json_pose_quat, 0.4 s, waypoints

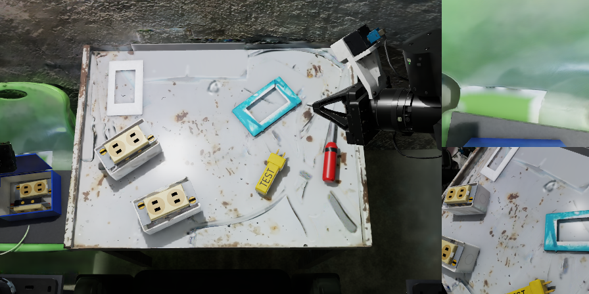R 280 -132 844, 27 76 -58, 63 -60 -49, 0. L 341 550 436, 54 7 -84, 13 -99 0, 12. Camera -1 -8 1504, 31 4 -95, 1 -100 -3
{"right": {"position": [0.280, -0.132, 0.844], "rotation": [0.368, -0.854, -0.251, -0.269], "gripper": 0.000}, "left": {"position": [0.341, 0.550, 0.436], "rotation": [0.018, -0.957, -0.062, -0.284], "gripper": 0.012}}

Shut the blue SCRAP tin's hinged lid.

{"right": {"position": [0.279, -0.132, 0.844], "rotation": [0.367, -0.854, -0.252, -0.269]}, "left": {"position": [0.313, 0.546, 0.439], "rotation": [0.018, -0.963, -0.059, -0.263], "gripper": 0.010}}
